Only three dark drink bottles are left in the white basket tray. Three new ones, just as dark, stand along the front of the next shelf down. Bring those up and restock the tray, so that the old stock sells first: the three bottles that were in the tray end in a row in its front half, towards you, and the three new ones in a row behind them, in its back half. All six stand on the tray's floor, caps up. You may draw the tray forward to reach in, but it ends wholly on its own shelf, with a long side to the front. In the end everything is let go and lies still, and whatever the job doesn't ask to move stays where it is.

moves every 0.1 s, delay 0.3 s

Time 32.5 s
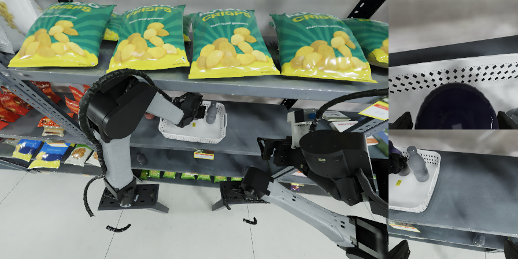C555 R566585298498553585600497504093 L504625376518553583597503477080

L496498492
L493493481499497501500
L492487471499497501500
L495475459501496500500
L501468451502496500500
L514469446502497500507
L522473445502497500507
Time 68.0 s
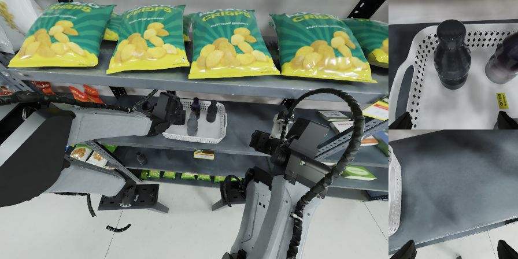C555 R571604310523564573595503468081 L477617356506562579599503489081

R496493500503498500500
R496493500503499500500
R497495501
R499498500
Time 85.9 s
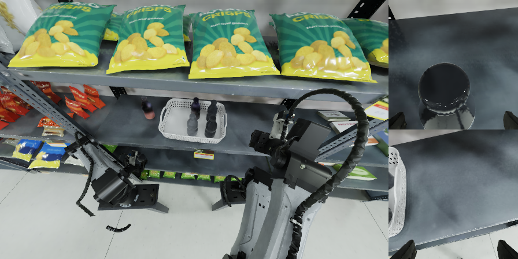C555 R570602310522562576595503470081 L408717340523552582596499473092

L494504501499495503500
L494504499499496503500
L495504499499496503500
L496504498499496503500
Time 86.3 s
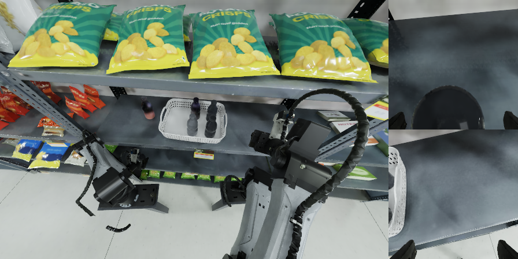C555 R570602310522562576595503470081 L408718343523552583597499474092

L496504498499496503500
L497503499499497503460
L497501500500498502460
L497499501500499501460
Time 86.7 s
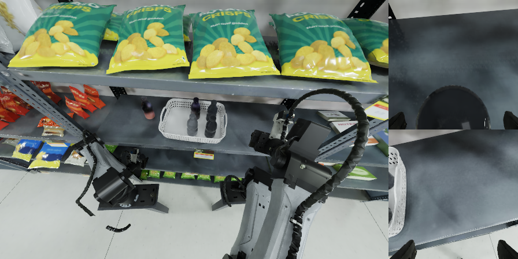C555 R570602310522562576595503470081 L408719343521552583597499476092

L499499500500500501460
L499499500500500501460
L499499500500500501460
L499499500500500501460
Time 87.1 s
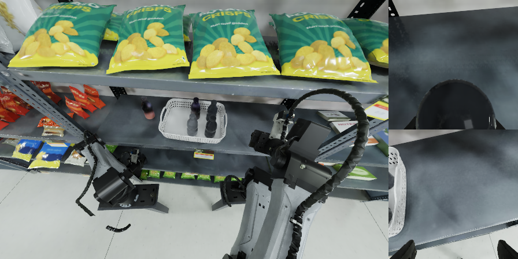C555 R570602310522562576595503470081 L407719343519553583597500478056

L499495500
L499491501
L499479501
L497468503
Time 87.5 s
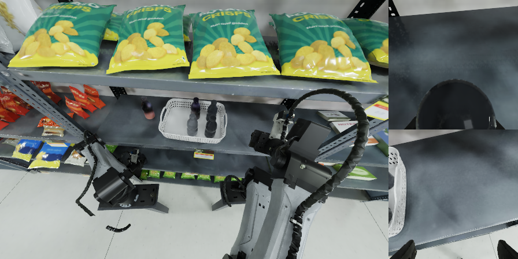C555 R570602310522562576595503470081 L407719342518553583598501478055

L494463508503501501490
L490463514505502502490
L489473515506502503490
L492481512506502502490
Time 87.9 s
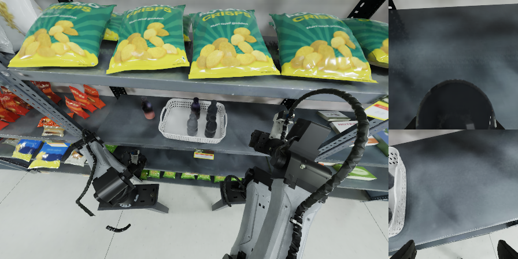C555 R570602310522562576595503470081 L410715339518557580598497480055

L495486510505502501490
L495487509505502501490
L496487509505502501490
L495487509505502501490
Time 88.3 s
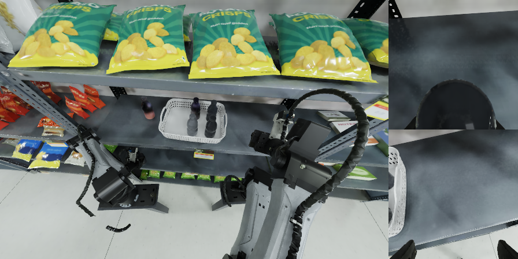C555 R570602310522562576595503470081 L408711340517556581598499480055

L495488509505502501490
L496488508505502501490
L499491506504502500490
L501495503503502500490
L503498501
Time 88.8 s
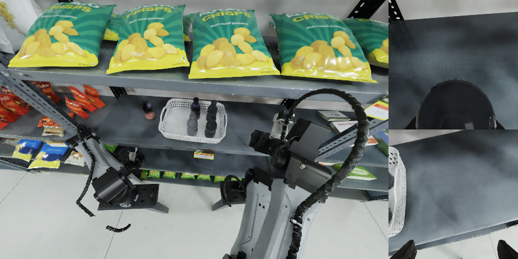C555 R570602310522562576595503470081 L407710342517555582598501479055

L502500500
hold
hold
hold
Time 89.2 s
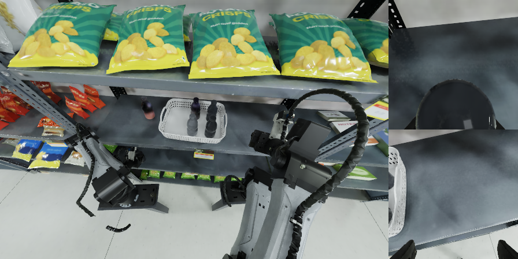C555 R570602310522562576595503470081 L407708343518553583598501478055

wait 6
L500499495499501500490
L499497490
L496492481498501499490
L491487473497500498490
L484477465497498497490
L480470459497496496490
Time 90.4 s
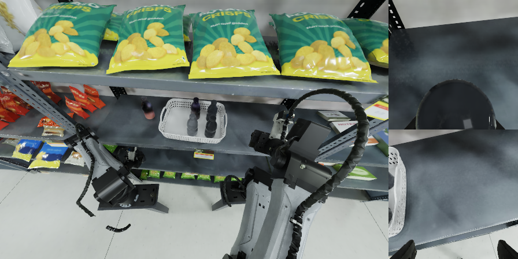C555 R570602310522562576595503470081 L407708341519554582597501478055

L480459453497493494490
L481451450498491492490
L484439458499491492490
L486431467501492492490
